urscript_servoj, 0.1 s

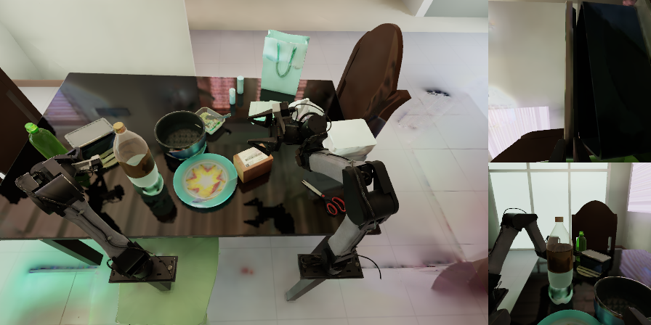R joints 17 95 55 61 -70 20, 331 -44 316, 4 99 14, 100 -4 -1, 92. L joints 50 124 57 59 47 95, 417 619 103, 99 4 -11, -11 -2 -99, 8. Camera -193 4 897, 57 -3 -82, -2 -100 2
servoj([0.2884, 1.6567, 0.9630, 1.0668, -1.2255, 0.3486]) # right
rq_move(1) # right
servoj([0.8747, 2.1606, 0.9987, 1.0260, 0.8225, 1.6555]) # left
rq_move(233) # left

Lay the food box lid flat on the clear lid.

servoj([0.8688, 2.1580, 1.0036, 1.0071, 0.8158, 1.6620]) # left
rq_move(255) # left
